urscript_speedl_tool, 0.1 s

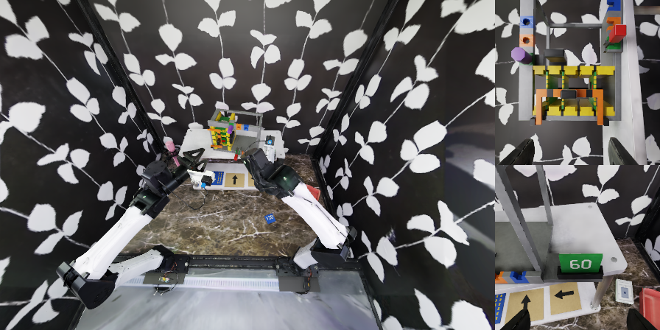R 88 491 439, 17 43 89, 98 0 -19, 77. L -168 487 446, 60 -1 80, 2 100 0, 59. Camera 908, 2 77 64, 100 -2 0

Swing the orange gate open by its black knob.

speedl(in_tool([-0.005, -0.007, 0.000, 0.07, -0.03, -0.01]), a=5) # right
rq_move(43) # right
speedl(in_tool([-0.007, -0.007, 0.030, 0.00, 0.00, 0.00]), a=5) # left
rq_move(92) # left
